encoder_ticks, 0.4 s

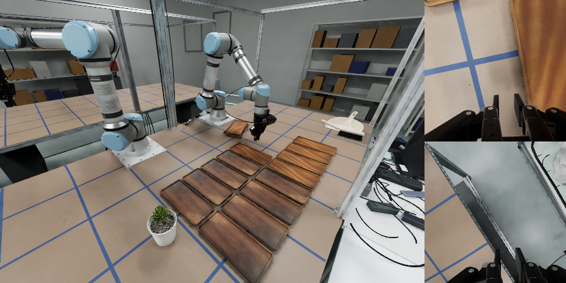R joints -49 -89 88 -89 -89 -19, -286 -799 349, 0 -1 -100, -86 50 -1, 22. L joints -95 -105 -116 -45 91 6, 498 192 69, 0 0 -100, -17 -98 0, 22. Camera 958 -691 592, -61 62 -50, 72 70 0
1489,1038,3055,1033,1040,1836,22,961,849,723,1534,3079,2114,22

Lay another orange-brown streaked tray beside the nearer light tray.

1489,1038,3055,1033,1040,1836,22,1054,1021,590,1487,3066,2471,22
